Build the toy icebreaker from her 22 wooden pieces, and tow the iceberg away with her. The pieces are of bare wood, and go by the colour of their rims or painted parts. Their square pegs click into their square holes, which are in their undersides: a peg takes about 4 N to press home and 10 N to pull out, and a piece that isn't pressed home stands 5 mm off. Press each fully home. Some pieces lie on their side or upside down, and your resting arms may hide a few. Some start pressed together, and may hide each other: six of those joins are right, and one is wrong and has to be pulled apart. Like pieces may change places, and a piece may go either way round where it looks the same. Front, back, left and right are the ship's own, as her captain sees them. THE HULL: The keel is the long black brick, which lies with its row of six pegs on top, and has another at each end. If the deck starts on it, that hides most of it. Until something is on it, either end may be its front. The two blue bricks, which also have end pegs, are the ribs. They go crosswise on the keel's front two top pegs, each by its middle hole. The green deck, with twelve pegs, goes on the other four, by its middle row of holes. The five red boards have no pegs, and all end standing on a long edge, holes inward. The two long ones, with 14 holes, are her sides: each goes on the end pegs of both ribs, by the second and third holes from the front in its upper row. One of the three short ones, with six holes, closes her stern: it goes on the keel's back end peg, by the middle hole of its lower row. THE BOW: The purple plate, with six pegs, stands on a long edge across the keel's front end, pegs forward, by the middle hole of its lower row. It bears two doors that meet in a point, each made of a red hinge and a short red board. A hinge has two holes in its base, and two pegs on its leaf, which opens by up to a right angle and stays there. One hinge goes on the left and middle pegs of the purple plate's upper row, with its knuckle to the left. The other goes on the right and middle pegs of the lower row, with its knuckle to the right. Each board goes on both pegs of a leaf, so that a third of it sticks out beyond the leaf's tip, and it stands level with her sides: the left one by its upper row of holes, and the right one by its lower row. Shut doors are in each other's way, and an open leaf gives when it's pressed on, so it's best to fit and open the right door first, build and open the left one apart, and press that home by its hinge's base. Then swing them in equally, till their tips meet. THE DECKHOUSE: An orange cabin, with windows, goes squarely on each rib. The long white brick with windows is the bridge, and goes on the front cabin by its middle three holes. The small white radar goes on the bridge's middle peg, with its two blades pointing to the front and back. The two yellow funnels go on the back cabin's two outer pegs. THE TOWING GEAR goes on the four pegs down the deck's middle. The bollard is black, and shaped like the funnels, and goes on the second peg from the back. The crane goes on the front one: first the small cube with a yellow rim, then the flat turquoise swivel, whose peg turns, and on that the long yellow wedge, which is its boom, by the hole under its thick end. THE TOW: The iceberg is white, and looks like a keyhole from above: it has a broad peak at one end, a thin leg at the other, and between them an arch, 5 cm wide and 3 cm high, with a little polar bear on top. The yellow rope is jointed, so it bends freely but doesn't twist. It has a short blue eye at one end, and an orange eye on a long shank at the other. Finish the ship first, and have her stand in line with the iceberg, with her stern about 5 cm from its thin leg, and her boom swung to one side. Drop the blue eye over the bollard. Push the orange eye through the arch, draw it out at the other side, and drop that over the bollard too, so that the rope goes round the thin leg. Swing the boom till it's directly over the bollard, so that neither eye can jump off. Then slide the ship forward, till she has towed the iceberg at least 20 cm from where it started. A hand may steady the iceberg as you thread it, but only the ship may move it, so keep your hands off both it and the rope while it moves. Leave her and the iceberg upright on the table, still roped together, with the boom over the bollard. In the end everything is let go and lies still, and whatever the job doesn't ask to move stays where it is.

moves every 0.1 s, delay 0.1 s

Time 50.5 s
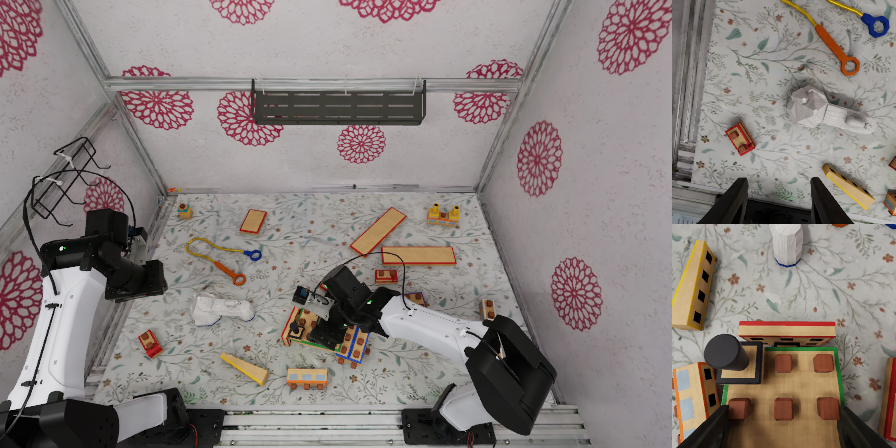C551 R485700334441579517531503595077 L396668342495595530598499521045

R495487504505502506490
R496487504505502506490
R496487503505502505490
R496488503505502505490
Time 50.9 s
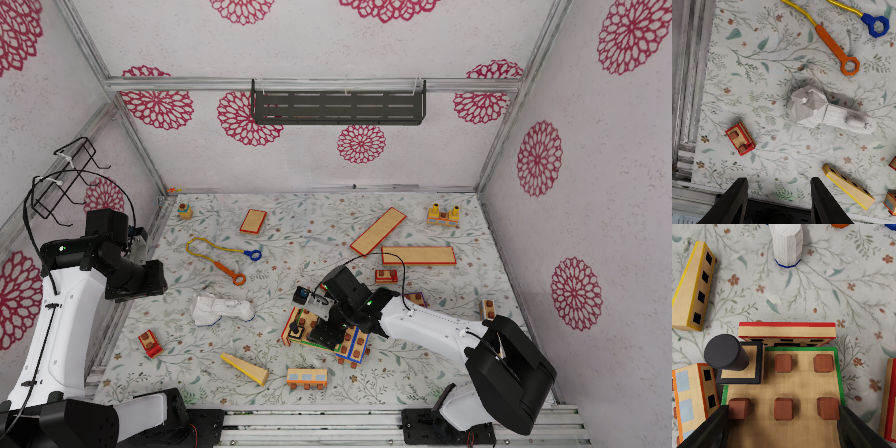C551 R484700334441579517531502595077 L396668342495595530598499521045

R496488503505502505490
R497491503503502504490
R498495502502501502490
R499499501
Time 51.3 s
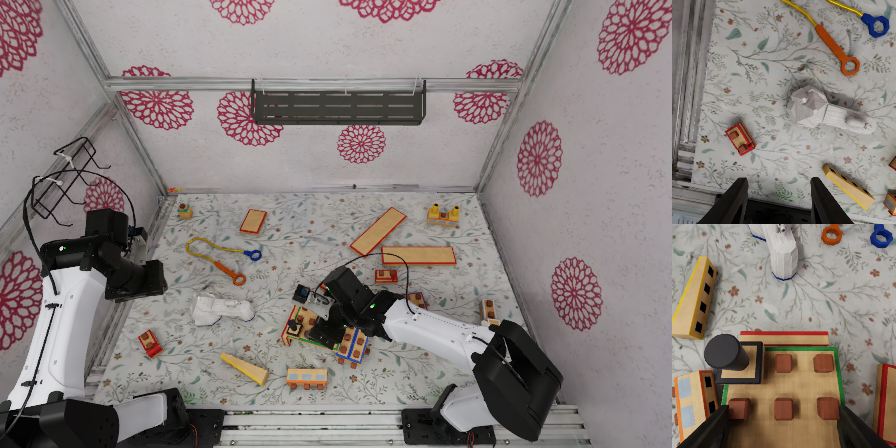C551 R483697335438575521532500595077 L396668342495595530598499521045

hold
hold
hold
R501504499500500500490
R500506499501500501490
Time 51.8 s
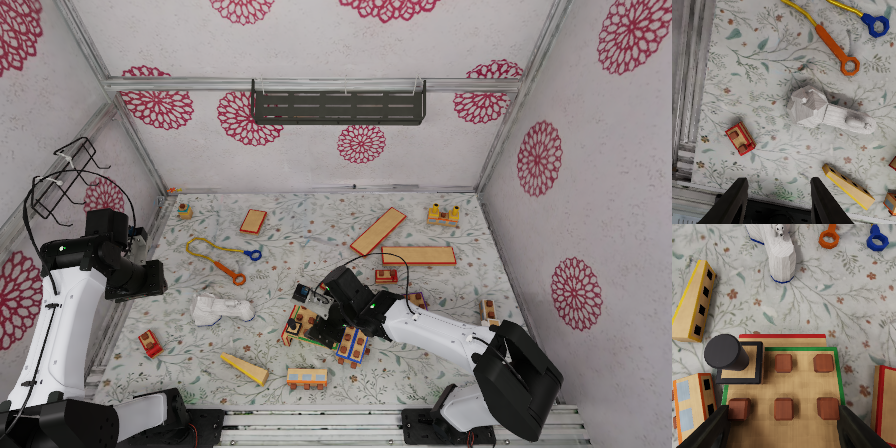C551 R483697335438575522532499595077 L396668342495595530598499521045

R501508500
R500508502501501502490
R497504503
R496502502501500503490
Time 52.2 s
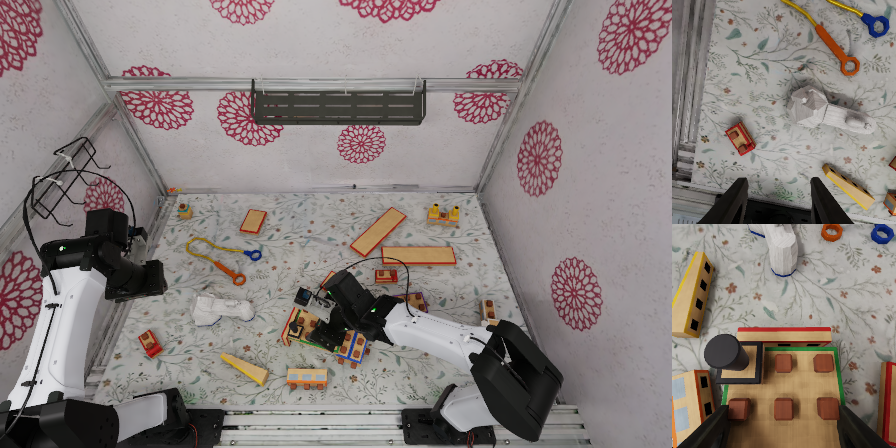C551 R484700335437575522533499595077 L396668342495595530598499521045

R495501503
R495502502
R496502501
R496504501500499501490
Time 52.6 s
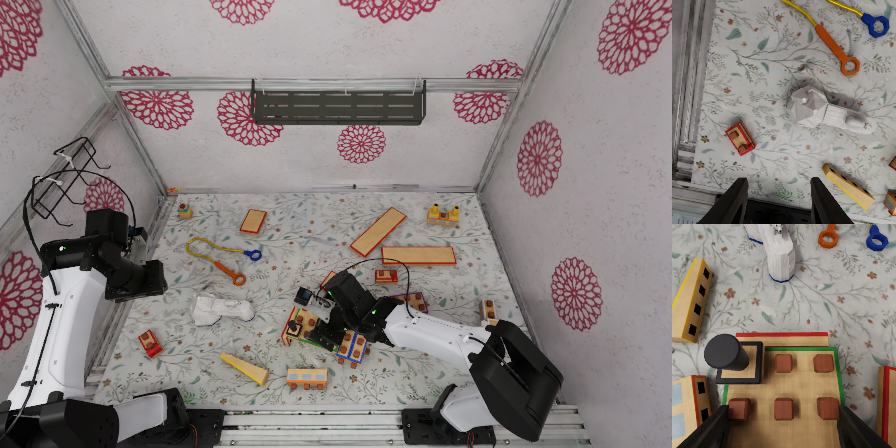C551 R483699335436573524533498594077 L396668342495595530598499521045

R498505501
R499506502499500502490
R499507501
R499506501499500502490
